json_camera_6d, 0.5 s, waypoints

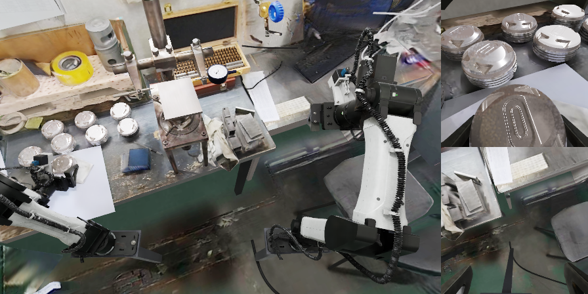R 293 -73 658, -4 2 100, 100 -3 4, 94. L -576 72 882, 7 -61 79, 100 9 -1, 83. Camera 847, 2 -48 -88
{"right": {"position": [0.293, -0.073, 0.658], "rotation": [-0.027, -1.000, 0.015, 0.999, -0.026, 0.041], "gripper": 0.094}, "left": {"position": [-0.576, 0.072, 0.882], "rotation": [0.060, -0.784, -0.618, 0.996, 0.088, -0.014], "gripper": 0.083}}

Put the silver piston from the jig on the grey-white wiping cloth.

{"right": {"position": [0.293, -0.073, 0.658], "rotation": [-0.027, -1.000, 0.015, 0.999, -0.026, 0.041], "gripper": 0.094}, "left": {"position": [-0.576, 0.070, 0.870], "rotation": [0.048, -0.788, -0.614, 0.997, 0.075, -0.019], "gripper": 0.094}}
